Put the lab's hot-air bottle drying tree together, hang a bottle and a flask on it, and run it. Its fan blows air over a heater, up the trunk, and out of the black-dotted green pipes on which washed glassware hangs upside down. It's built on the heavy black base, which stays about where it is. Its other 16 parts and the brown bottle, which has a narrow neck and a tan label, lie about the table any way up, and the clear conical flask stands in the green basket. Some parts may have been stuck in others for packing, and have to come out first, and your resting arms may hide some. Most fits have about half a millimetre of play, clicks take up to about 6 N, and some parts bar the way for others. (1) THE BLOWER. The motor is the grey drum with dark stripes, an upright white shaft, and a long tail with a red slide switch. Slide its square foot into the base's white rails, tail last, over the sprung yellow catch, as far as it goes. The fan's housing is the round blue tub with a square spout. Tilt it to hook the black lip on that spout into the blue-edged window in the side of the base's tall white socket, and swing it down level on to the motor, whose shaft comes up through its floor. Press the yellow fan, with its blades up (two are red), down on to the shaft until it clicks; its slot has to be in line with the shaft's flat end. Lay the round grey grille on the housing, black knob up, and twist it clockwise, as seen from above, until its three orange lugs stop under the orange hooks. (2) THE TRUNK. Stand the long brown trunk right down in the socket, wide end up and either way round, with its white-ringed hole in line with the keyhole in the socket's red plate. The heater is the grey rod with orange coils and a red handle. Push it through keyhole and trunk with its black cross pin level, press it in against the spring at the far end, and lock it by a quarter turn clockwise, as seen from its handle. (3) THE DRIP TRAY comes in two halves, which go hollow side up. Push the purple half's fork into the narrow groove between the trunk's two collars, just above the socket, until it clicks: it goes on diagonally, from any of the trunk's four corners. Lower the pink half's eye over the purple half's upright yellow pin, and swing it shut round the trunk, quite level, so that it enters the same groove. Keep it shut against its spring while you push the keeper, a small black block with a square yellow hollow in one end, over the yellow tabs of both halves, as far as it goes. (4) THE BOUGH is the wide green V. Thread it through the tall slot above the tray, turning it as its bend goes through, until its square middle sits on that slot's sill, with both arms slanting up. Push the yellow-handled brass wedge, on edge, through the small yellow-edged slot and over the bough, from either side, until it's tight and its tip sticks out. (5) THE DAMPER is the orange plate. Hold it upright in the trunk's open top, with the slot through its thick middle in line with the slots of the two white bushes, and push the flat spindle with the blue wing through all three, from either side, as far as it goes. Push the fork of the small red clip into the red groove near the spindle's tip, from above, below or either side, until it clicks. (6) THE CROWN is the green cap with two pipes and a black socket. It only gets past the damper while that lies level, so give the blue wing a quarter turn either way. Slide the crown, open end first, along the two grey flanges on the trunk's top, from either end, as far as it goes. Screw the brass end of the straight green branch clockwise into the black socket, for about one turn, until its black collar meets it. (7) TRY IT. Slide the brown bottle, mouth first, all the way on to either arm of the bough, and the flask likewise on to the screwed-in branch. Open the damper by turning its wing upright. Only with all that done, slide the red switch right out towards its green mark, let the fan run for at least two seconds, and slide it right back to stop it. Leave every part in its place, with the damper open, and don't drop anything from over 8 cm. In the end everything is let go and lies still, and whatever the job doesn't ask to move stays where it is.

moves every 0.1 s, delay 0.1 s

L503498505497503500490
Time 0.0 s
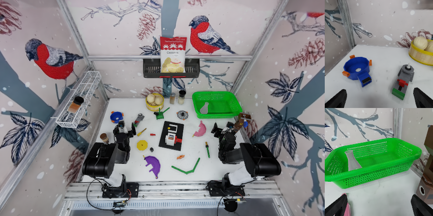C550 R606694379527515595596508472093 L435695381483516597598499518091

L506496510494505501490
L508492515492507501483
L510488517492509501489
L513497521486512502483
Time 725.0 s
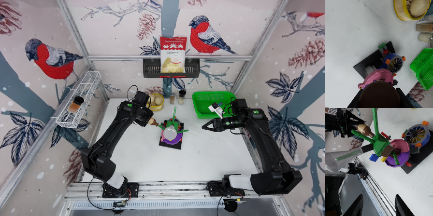C550 R556650348418556514555568548046 L481667371525589539555454570043

L506505500
L505505500
L506505500
L506505499
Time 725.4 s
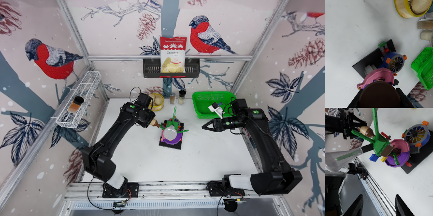C550 R556650348418556514555568548046 L483669370525589539555454570043

L503503500
hold
hold
hold
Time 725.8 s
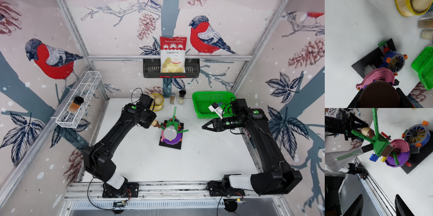C550 R556650348418556514555568548046 L484670370525589539555454570043

hold
L504504499
L509508498
L514512497
L515513498
L515513498
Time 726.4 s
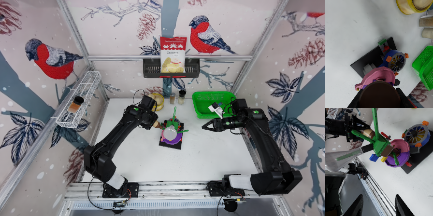C550 R556650348418556514555568548046 L488673369525589539555454570043

L513513499
L511511500
L510510500
L509509500
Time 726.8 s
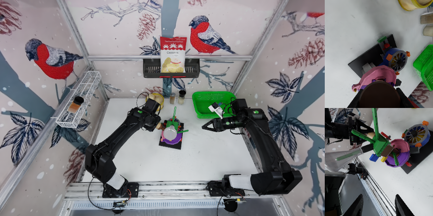C550 R556650348418556514555568548046 L491675368524588540554453570043

L509510500
L508510501
L509510500
L510511500
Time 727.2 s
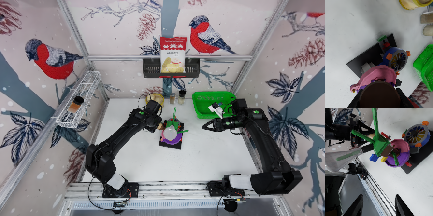C550 R556650348418556514555568548046 L492676368524588541554453570043

L510511500
L508510501
L507509501
L506509501
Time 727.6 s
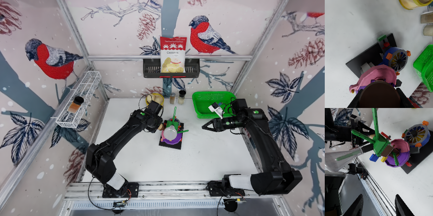C550 R556650348418556514555568548046 L493677368524588542554453570043

L506509501
L506508501
L505507501
L503505500
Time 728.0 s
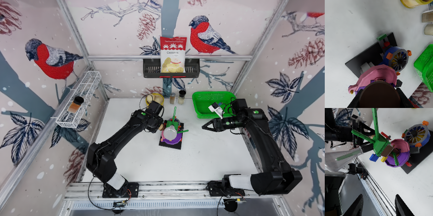C550 R556650348418556514555568548046 L494679368524588540554453570043

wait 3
L501502500
L502502499
L502502499
L501502500
L501502500
L502502499
L501502499
L501502499
L501502500
L501502499
L501502499
L501502500
L501502500
L501502500
L501502500
L500501500
L500500500
L500500500500500500540
L500500500500500500540
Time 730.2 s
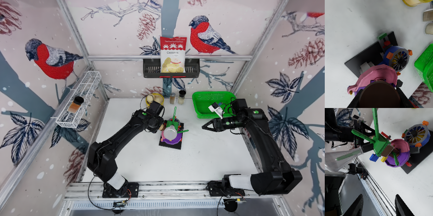C550 R556650348418556514555568548046 L495680368524589539555454570064

L499500500500500500534
L495494501
L493491501
L494491501
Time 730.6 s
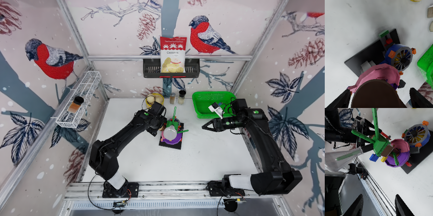C550 R556650348418556514555568548046 L496681368524589538555455570082

L495491500
L495492500
L496493500
L496496500
L498500500
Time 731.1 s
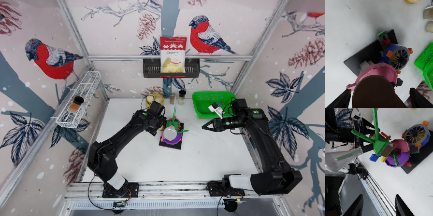C550 R556650348418556514555568548046 L496679368526588540554453570082

L498502500
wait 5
L497494496
L495485493
L493472488
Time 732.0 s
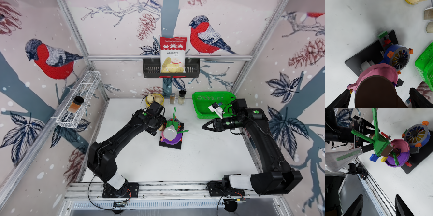C550 R556650348418556514555568548046 L494679366524589538555455571082

L492459486
L494448494502497496495
L495445500501495494495
L500453519498489491487
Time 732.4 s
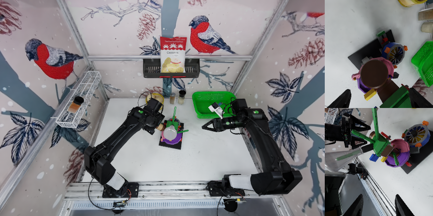C550 R556650348418556514555568548046 L492664365526587542552451569078

L505466533495486489489
L508489542491484490484
L507502542489484492489
L506505534491486493494
